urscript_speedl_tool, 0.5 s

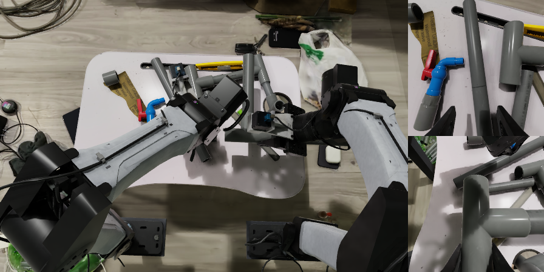R 123 636 172, -65 76 5, 5 -2 100, 32. L -60 657 239, -27 84 48, 93 11 34, 49. Camera 734, -2 96 26, 100 2 0

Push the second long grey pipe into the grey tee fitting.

speedl(in_tool([0.001, 0.000, 0.000, 0.00, -0.01, 0.00]), a=5) # right
rq_move(255) # right
speedl(in_tool([-0.012, -0.017, 0.019, 0.03, 0.06, -0.04]), a=5) # left
rq_move(120) # left
